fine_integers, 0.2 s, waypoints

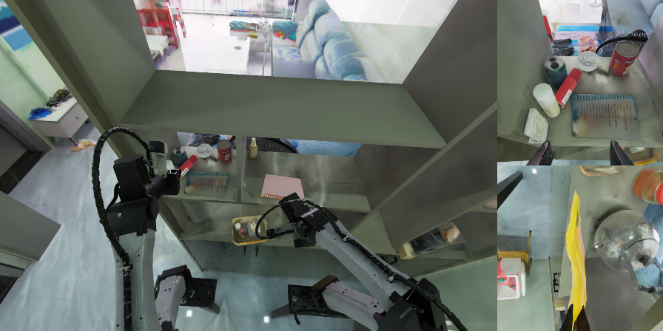R 197 -159 402, 28 -15 -95, 95 16 25, 2. L 275 276 617, 85 1 -53, 2 -100 1, 47. Camera -81 31 1127, 62 1 -79, 6 -100 3
19684,-15878,40222,18488,21397,975,211,27526,27630,61699,27461,299,15204,4725

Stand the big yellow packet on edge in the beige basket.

21842,-13005,38461,18593,21051,1826,0,27526,27627,61699,27460,298,15203,4723
